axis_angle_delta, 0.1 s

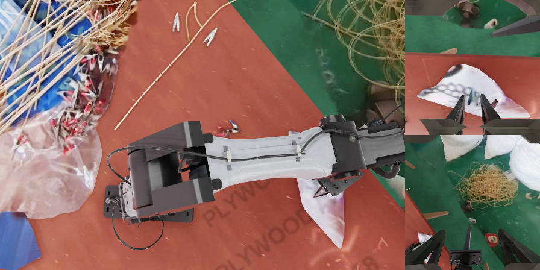R 276 -357 326, 51 -1 -86, -1 -100 0, 92. L 84 -53 21, -1 2 -100, -77 -64 -1, 29. Camera 2 -4 844, 17 23 -96, 5 -97 -23

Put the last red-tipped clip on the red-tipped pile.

right position: 0.0 0.0 0.0; rotation: 0.55 -0.74 -0.37 0.1
left position: 0.7 0.8 4.2; rotation: -0.72 -0.11 -0.69 3.2; gripper: 2.9
